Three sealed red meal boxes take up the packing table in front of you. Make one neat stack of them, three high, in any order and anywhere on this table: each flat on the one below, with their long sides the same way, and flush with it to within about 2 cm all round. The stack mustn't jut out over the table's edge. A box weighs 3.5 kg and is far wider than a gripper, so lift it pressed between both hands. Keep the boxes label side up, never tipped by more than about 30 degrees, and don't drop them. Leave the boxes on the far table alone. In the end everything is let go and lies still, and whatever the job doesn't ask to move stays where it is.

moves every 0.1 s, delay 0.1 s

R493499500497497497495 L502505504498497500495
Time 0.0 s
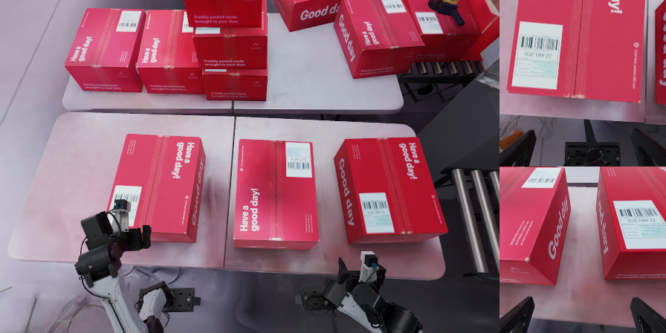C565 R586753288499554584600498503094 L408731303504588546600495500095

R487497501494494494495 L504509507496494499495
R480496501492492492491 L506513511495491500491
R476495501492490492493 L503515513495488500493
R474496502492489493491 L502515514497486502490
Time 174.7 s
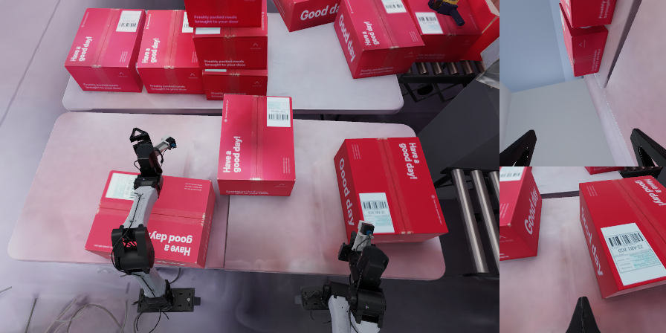C565 R585742307517556581598495483000 L397748394451528582503595469094

L552482504507521499500
L546481502507519499500
L550482500507521498500
L552481499507522498500
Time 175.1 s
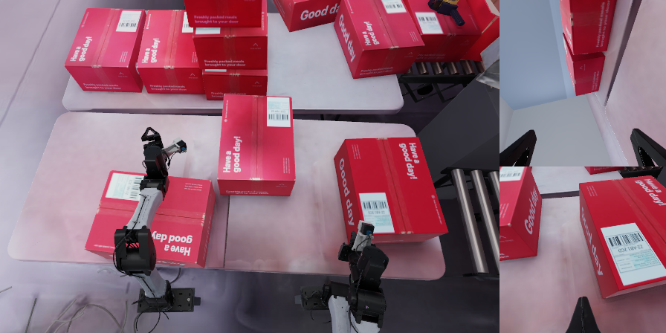C565 R585742307517556581598495483000 L408749395464529589500595469094

L547481498506519498500
L550481497507520498500
L549481495507520497500
L547483493506519497500
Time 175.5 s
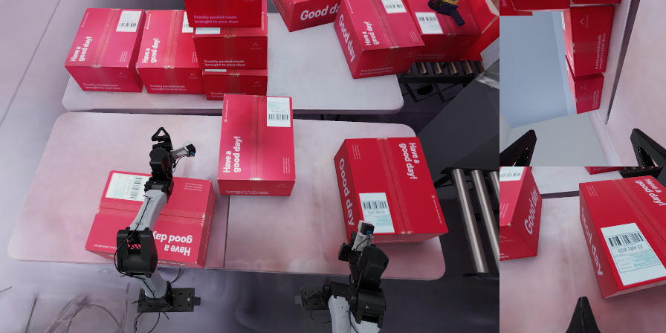C565 R585742307517556581598495483000 L419750395479529593498595470094

L536481494506515498500
L532479494507513498500
L529480493507512498500
L529481492506512498500
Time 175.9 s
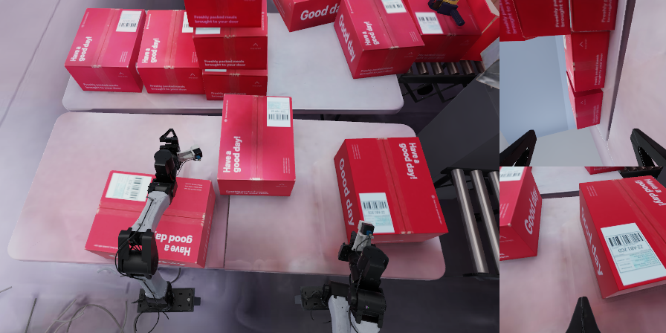C565 R585742307517556581598495483000 L426751395491530595497595470094

L528481492506511498500
L525480492506510498500
L523480492506510498500
L522480492506509498500
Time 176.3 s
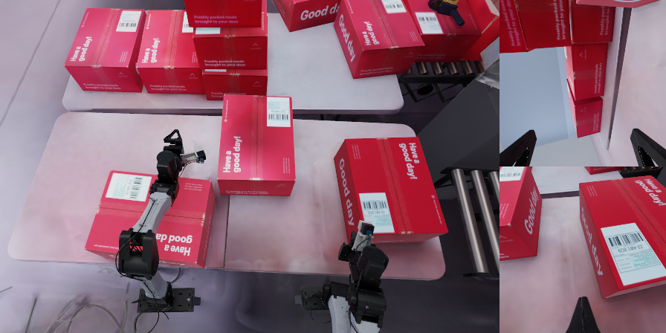C565 R585742307517556581598495483000 L431751394497530595496595470094

L522480492506509498500
L522481492506509498500
L519480492506508498500
L515480493506506498500
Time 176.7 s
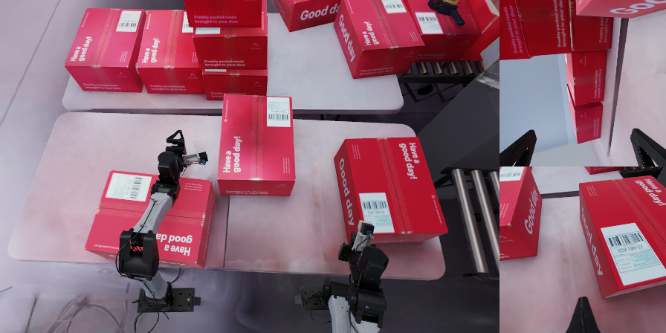C565 R585742307517556581598495483000 L434751393501530595496595470094

L513480493506505499500
L512480493506505499500
L512480493506505499500
L512480493506505499500
L512480493506505499500
L512480493506505499500
L510481495506504499500
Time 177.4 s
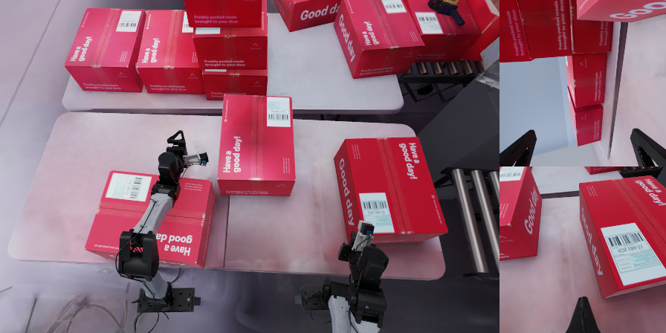C565 R585742307517556581598495483000 L435750392503529596496596471094

L507486498504503499500
L503496499
L501503500
L500504500
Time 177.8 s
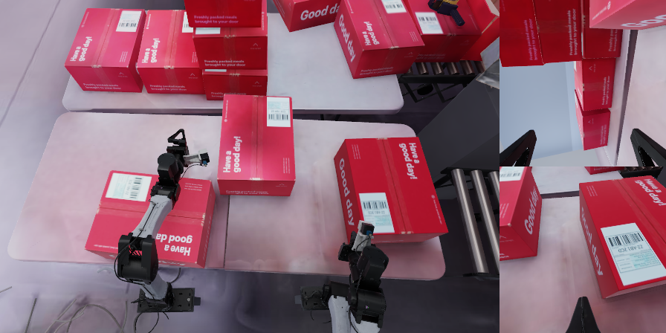C565 R585742307517556581598495483000 L437746391506524597496597476094

L500504500
L500504500
L500504500
L499504500
L499503500
L499503500
L499502500
L499502500
L499502501
L499502501
L499502500
L499502500
L499512501
L499522502
L499530502
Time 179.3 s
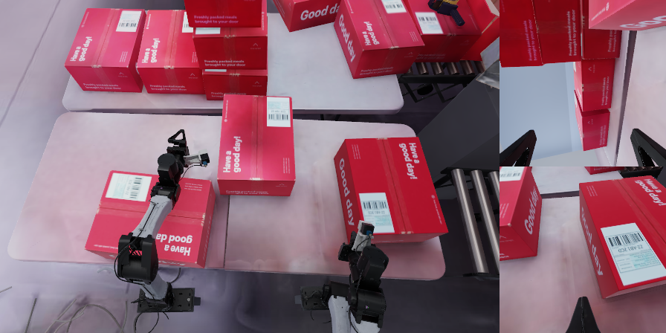C565 R585742307517556581598495483000 L437747391507524597496597476094

L500535504
L500539505
L500542504
L499533500
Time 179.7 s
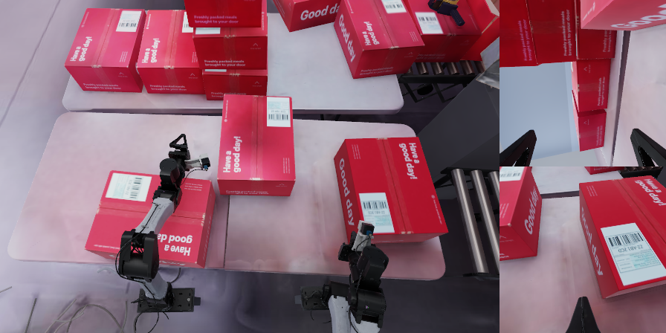C565 R585742307517556581598495483000 L437754390507524597496597476094

L499522497498500500500
L499513495
L499510493498500500500
L499510493497500501500
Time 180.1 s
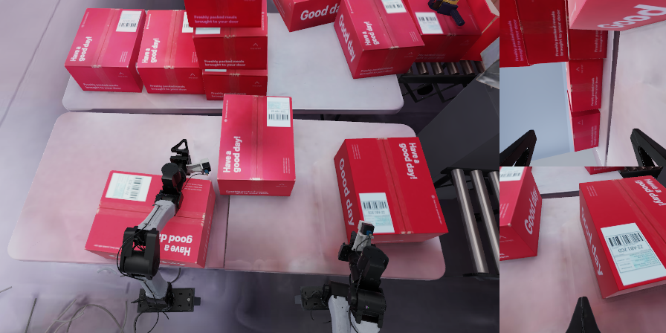C565 R585742307517556581598495483000 L437761389507526596496597474094

L499507495497500501500
L499503496497500501500
L499505496497500501500
L499509495495500501500
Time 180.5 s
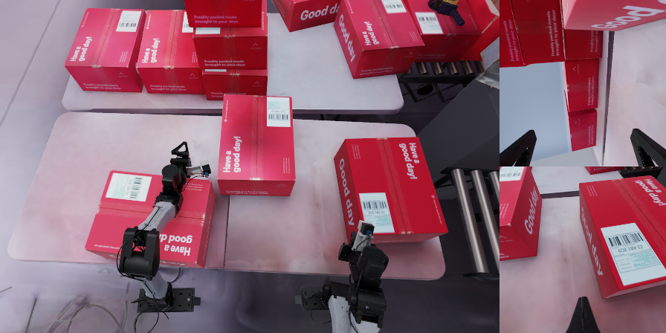C565 R585742307517556581598495483000 L437763387507527596496596473094

L499512494494500501500
L500511493494500501500
L500509491495501501500
L501507490496501501500
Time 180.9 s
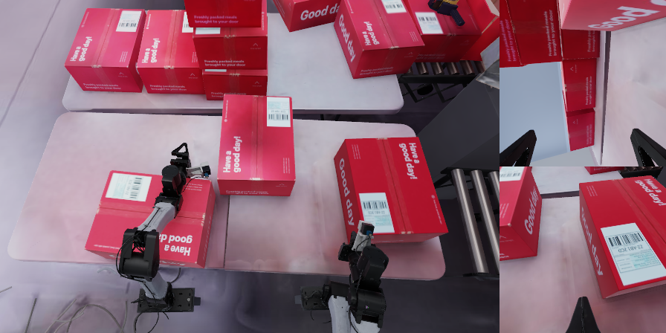C565 R585742307517556581598495483000 L437764386507529595496596471094

L502508487496501501500
L503508485496502501500
L504510483494502501500
L503511483494502501500
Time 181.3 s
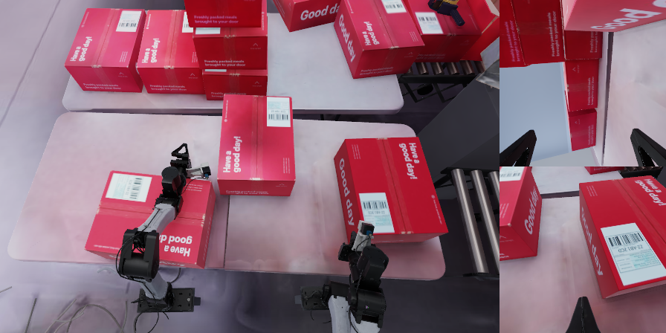C565 R585742307517556581598495483000 L437763385508527596496596473094

L502512483493502501500
L502513483493502501500
L501513482493502501500
L501514482492502501500
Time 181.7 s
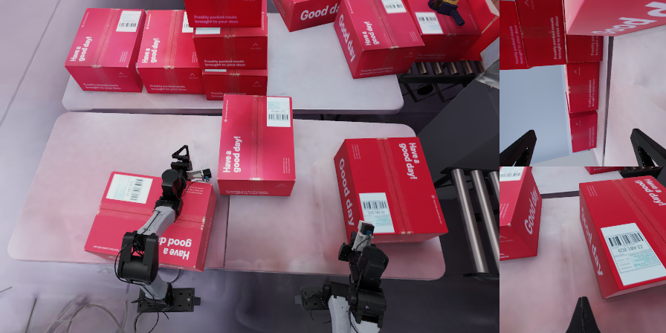C565 R585742307517556581598495483000 L438762383510526596496597474094

L500515482492502502500
L500516482492502502500
L500517482492502502500
L501518482492502502500
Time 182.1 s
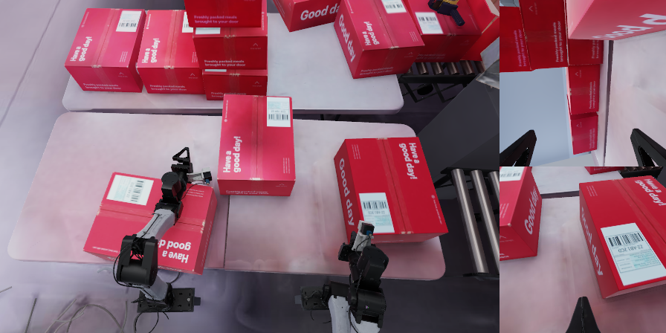C565 R585742307517556581598495483000 L440761380512525596496597475094

L500519482491502502500
L500520482491502502500
L499521482490502502500
L499522482490502503500
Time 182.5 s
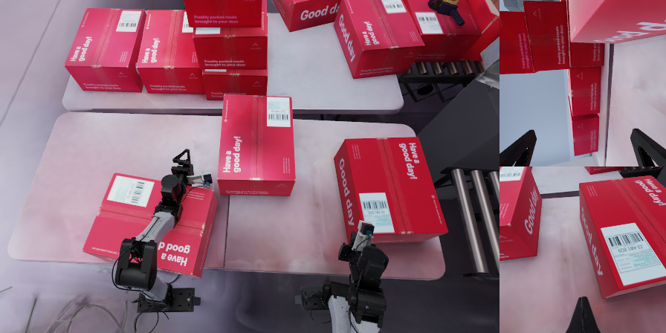C565 R585742307517556581598495483000 L440760378514524596496597477094

L499523482490502503500
L498524481490502503500
L498525481489502503500
L498526481489502503500
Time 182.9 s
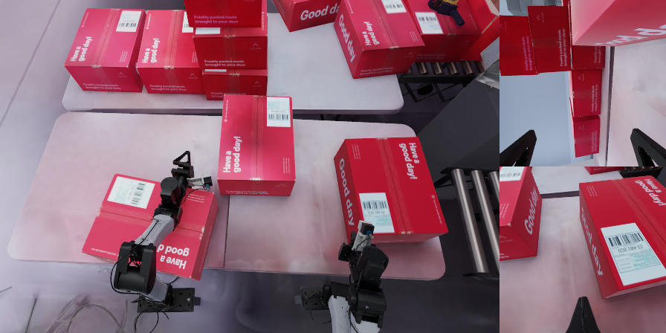C565 R585742307517556581598495483000 L441759375515523596496597478094

L498526481489502503500
L497527484488501503500
L496529486488500503500
L495530488488500503500
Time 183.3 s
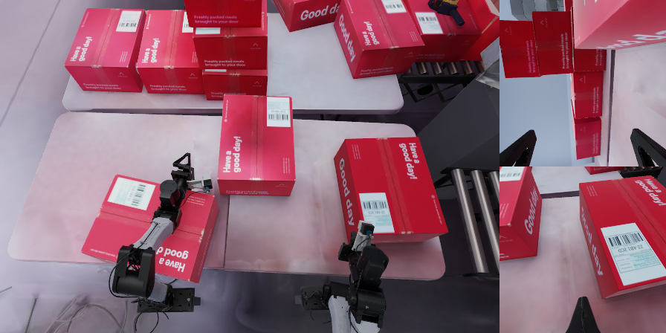C565 R585742307517556581598495483000 L442758373518522596496598479094

L494530489488500503500
L494530489488499503500
L494530489487499503500
L494530489487499503500
L494530489487499503500
L497525496490500503500
L500519503492500503500
L503512509493501503500
L505506514495501502500
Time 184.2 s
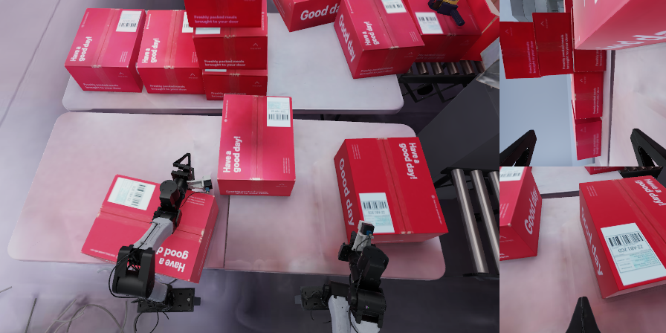C565 R585742307517556581598495483000 L442758373518522596495598479094

L503497516497501502500
L504491516
L502488513497500502500
L501486510497500502500
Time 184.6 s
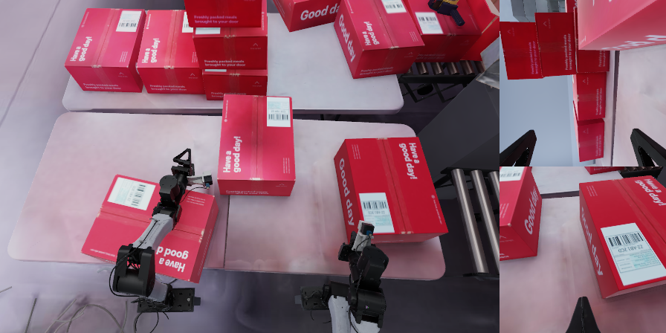C565 R585742307517556581598495483000 L443754376518521596495598479094

L494486507496498502500
L488484505496495501500
L475481504497491501500
L465478503499487500500
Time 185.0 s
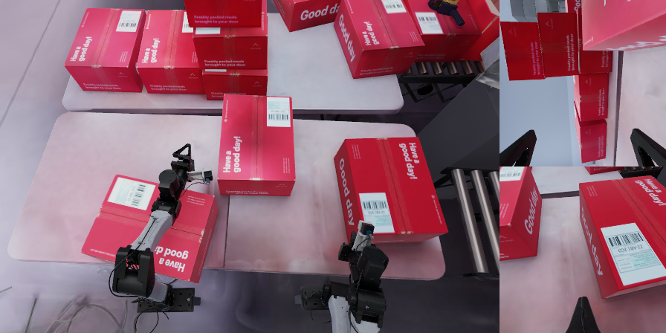C565 R585742307517556581598495483000 L443749378518523596495597478094

L453481503499483499500
L446485503499480498500
L455489502499483498500
L454490501499482498500
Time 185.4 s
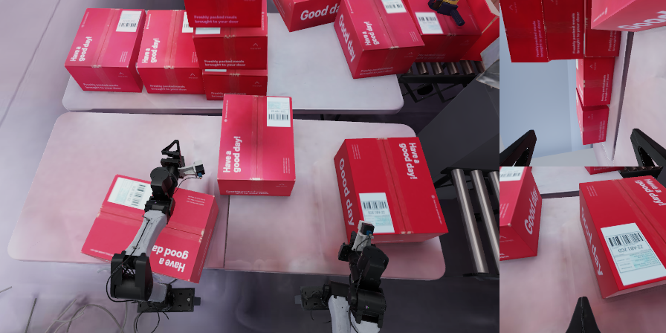C565 R585742307517556581598495483000 L433744379506522597499598478094

L452488499500482498500
L455487499501483498500
L451486497501481499500
L450486496501481499500
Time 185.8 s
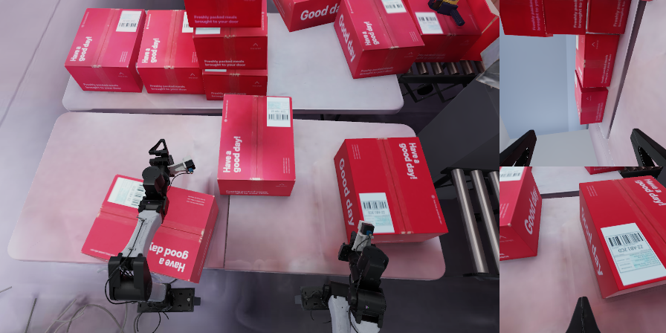C565 R585742307517556581598495483000 L421742379492522597504598479094

L454487496501482499500
L451490494501481499500
L450492492500480499500
L453493492500481499500
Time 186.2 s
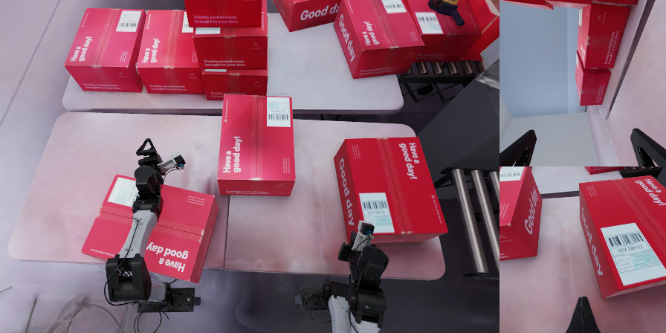C565 R585742307517556581598495483000 L410741379478521595508598480094

L450494491499481500500
L449496490499480500500
L452498490499481500500
L450501489498480500500
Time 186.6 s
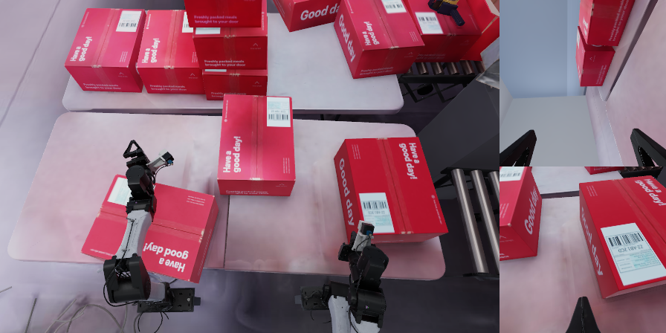C565 R585742307517556581598495483000 L397740377463521590512598482094

L450503488497480500500
L452504489497481500500
L451508487496480500500
L450512485495480499500
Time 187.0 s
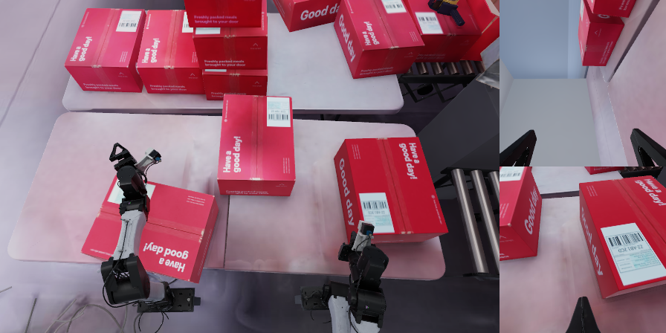C565 R585742307517556581598495483000 L385739373448520583514598485094

L454514486495481499500
L453513483495480499500
L453512481496480500500
L456511482496481500500
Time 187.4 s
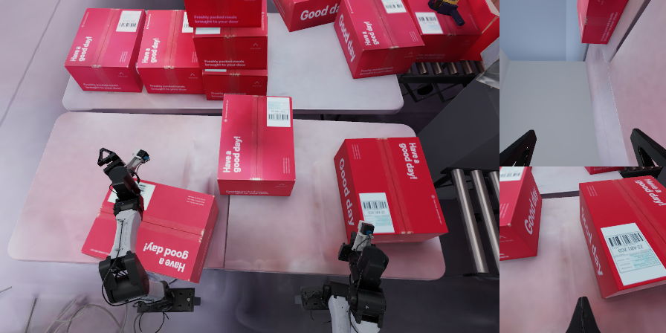C565 R585742307517556581598495483000 L374740369436522573517598486094

L455511479496480500500
L454510477496479500500
L458509478496481500500
L457509475496480499500
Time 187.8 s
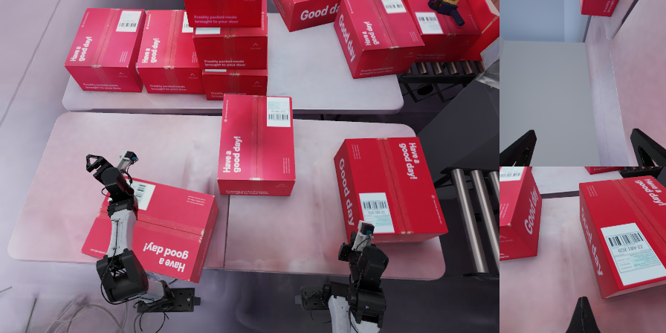C565 R585742307517556581598495483000 L362742364424522561518598487094

L457510473496480499500
L461510475496481499500
L461511472495480499500
L464511472495481499500
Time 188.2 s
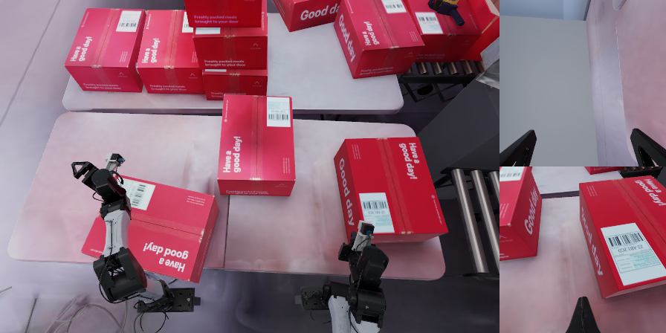C565 R585742307517556581598495483000 L352743357415522548520597490094

L466510472495481500500
L474509479496485500500
L477509482496487499500
L480508484496489499500
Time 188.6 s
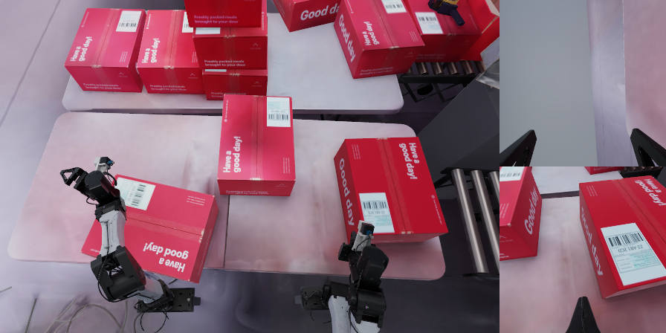C565 R585742307517556581598495483000 L344744351409523536521597491094

L480507484497489499500
L481508485496489499500
L483508487496490499500
L484508489496491499500
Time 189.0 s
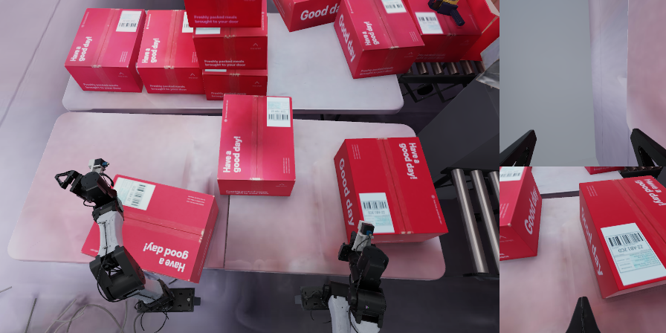C565 R585742307517556581598495483000 L341744348407522530521597492094

L484508489496491499500
L485508489496491499500
L485508489496492499500
L487508491497493499500
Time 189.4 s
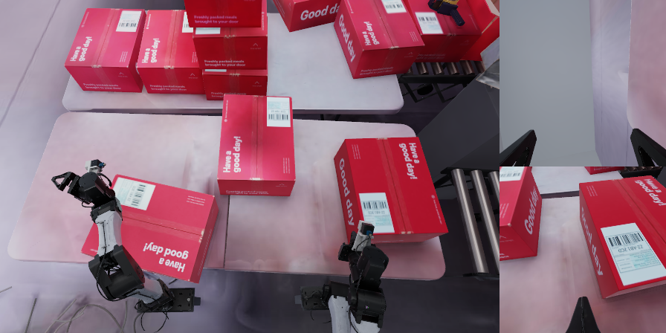C565 R585742307517556581598495483000 L338744346406522525521597493094

L489508493497494499500
L491508495497495499500
L491508496497495499500
L491508497497495499500
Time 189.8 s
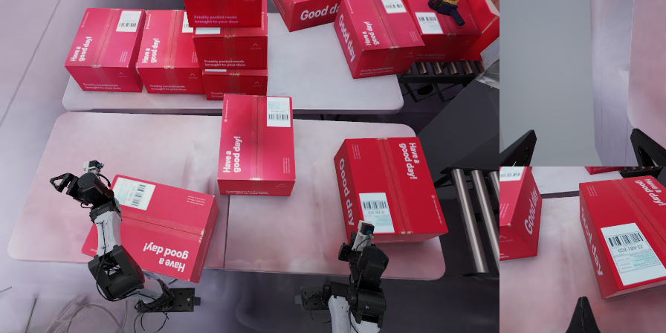C565 R585742307517556581598495483000 L337744345405522523521597493094

L492508497497496499500
L492507497497496499500
L492507497497496499500
L492507497497496499500
L492507497497496499500
L492507497497496499500
L492507497497496499500
L493506497497496499500
L495504497498497499500
L498501498
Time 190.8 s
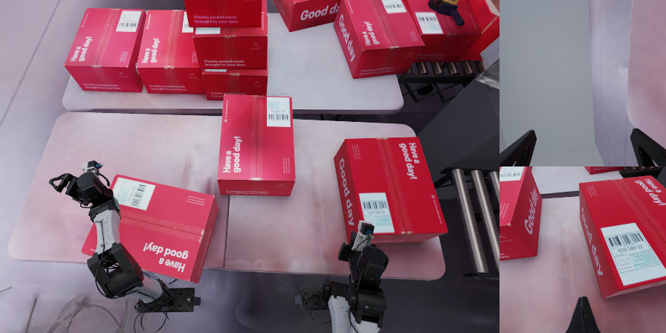C565 R585742307517556581598495483000 L336746345405523520522597492094

hold
hold
hold
L499510500
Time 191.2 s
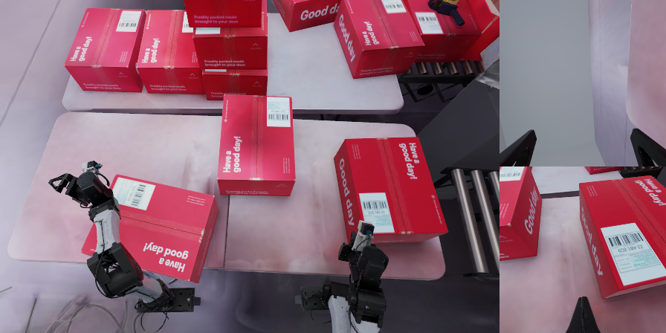C565 R585742307517556581598495483000 L335746344405524519522597492094

L498520501
L499529501
L500535500
L501535498
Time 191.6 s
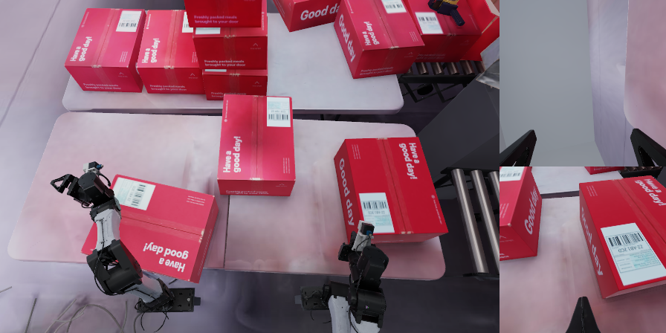C565 R585742307517556581598495483000 L335751345405524519523597491094

L501531497
L505520498502501501500
L510511499
L513504501501502501500
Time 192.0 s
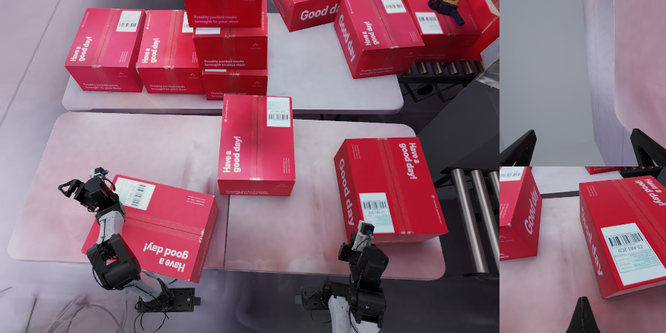C565 R585742307517556581598495483000 L335760344405526518524596489094

L516502501
L517502503500503500500
L516501503500503500500
L514499503500503500500
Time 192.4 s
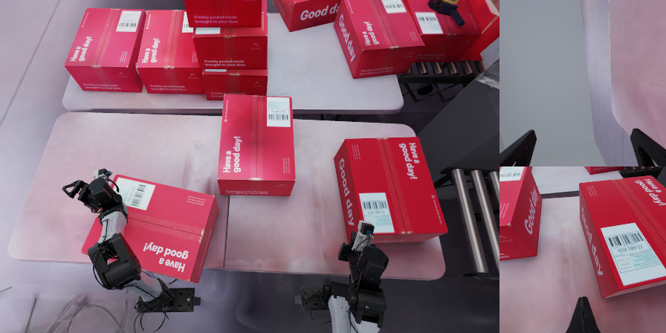C565 R585742307517556581598495483000 L338763345406527519525596487094

L514499502500503500500
L515500502499504499500
L515501502498504499500
L516500500499504499500
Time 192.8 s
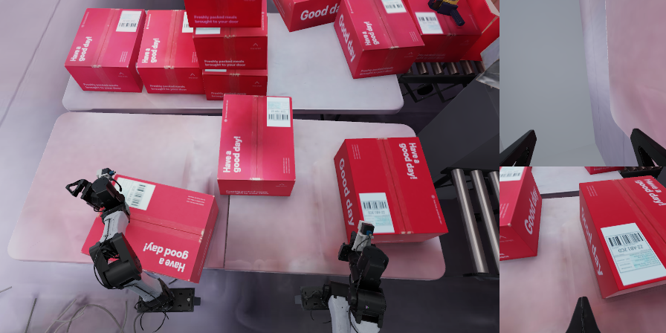C565 R585742307517556581598495483000 L340763346406527521525596486094

L520499500499504499500
L523499500499504499500
L526500499499504499500
L530500499498505499500
L533500499497505499500
